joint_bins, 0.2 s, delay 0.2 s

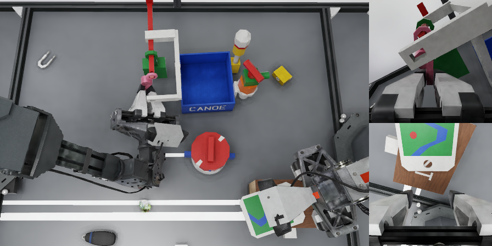R joints 22 -14 36 2 75 4, -102 -257 147, 1 -10 -100, 95 31 -2, 51. L joints -10 41 16 79 97 -118, 142 81 100, 100 6 1, 6 -86 -51, 9. Camera -158 -16 821, 29 1 -96, 0 -100 -1

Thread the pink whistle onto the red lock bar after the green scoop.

128 128 128 128 128 128 206 132 127 130 131 126 128 0
